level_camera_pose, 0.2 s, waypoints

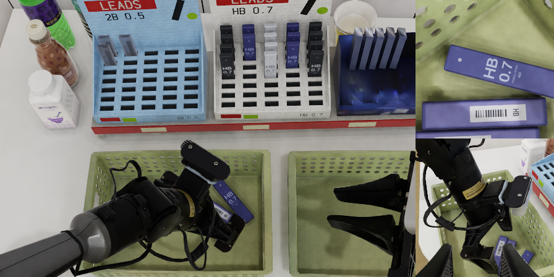R 91 594 208, -89 36 28, 31 3 95, 25. L -81 829 293, 26 92 30, 80 -2 -60, 99. Camera 879, -9 89 45, 99 10 0
R523648302411536528531503595025 L480707323526592530580498440099

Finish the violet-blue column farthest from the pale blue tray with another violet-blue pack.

R523648302411536528532503595025 L481710327527591531580497440099
